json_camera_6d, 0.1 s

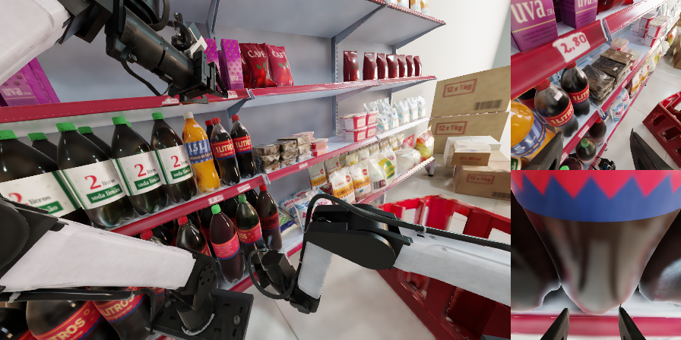R 21 375 581, -40 17 90, 85 -29 43, 43. L -106 -189 367, 45 3 89, 90 -3 -44, 60. Camera 590, -18 -94 -30
{"right": {"position": [0.021, 0.375, 0.581], "rotation": [-0.337, -0.941, 0.027, 0.855, -0.293, 0.429], "gripper": 0.043}, "left": {"position": [-0.106, -0.189, 0.367], "rotation": [-0.013, -0.999, 0.045, 0.895, -0.032, -0.445], "gripper": 0.060}}

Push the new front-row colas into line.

{"right": {"position": [0.023, 0.387, 0.599], "rotation": [-0.363, -0.931, 0.038, 0.846, -0.313, 0.431], "gripper": 0.045}, "left": {"position": [-0.106, -0.189, 0.367], "rotation": [-0.012, -0.999, 0.043, 0.895, -0.030, -0.445], "gripper": 0.060}}
